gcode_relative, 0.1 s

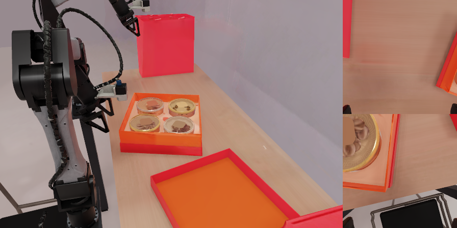R 100 -66 149, 43 -14 -89, -26 -97 3, 93. L 278 356 313, 46 0 -89, 2 -100 1, 93. Camera 92 -737 586, 26 80 -54, 95 -30 1

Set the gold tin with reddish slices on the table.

T1 G91 G1 X-2.0 Y7.5 Z-4.3 A-0.2 B-0.1 C-0.3 S93.2
